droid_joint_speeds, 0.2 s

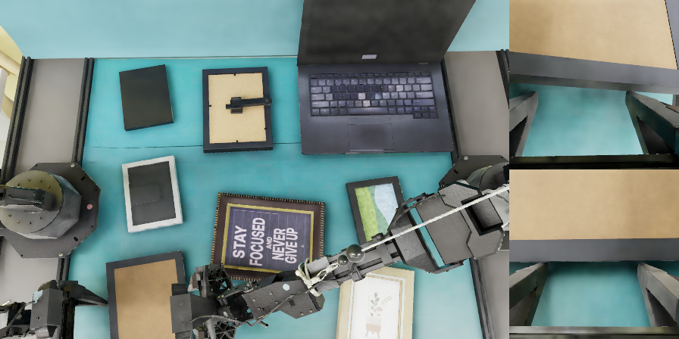R joints 21 48 -19 -17 23 25, -204 161 14, -10 63 -77, 99 15 0, 65. L joints -95 11 59 -108 -53 6, -226 333 28, -4 -75 -66, -95 -17 26, 65. Camera -161 32 830, 29 0 -96, -2 -100 0

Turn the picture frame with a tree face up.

[0.01, -0.01, 0.02, -0.02, 0.00, 0.03, 0.00, 0.01, -0.26, 0.31, 0.60, 0.14, -0.39, 0.00]
